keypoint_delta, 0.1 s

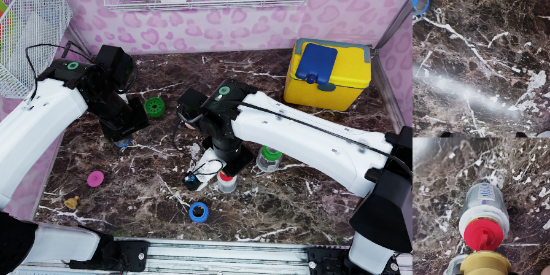R 8 553 210, 1 100 -3, -63 3 77, 30. L -221 525 300, 5 99 14, 90 -10 42, 44. Camera 699, -7 88 46, 100 8 0

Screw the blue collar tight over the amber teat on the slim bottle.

R501499501496501503504501494 L500500500504500502496500498
